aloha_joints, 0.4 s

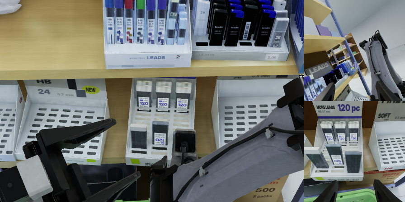R joints 88 104 54 -52 71 102, 162 -57 90, 94 -10 -34, -10 -99 3, 58. L joints -104 37 13 54 -25 39, 15 43 335, 23 -87 44, -81 -42 -40, 65. Camera -251 9 717, 67 -1 -74, -1 -100 1
[-1.808, 0.640, 0.223, 0.936, -0.444, 0.686, 0.70, 1.538, 1.807, 0.943, -0.908, 1.233, 1.774, 0.63]

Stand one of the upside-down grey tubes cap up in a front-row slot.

[-1.808, 0.640, 0.223, 0.935, -0.444, 0.686, 0.70, 1.423, 1.726, 0.847, -0.533, 1.231, 1.398, 0.63]
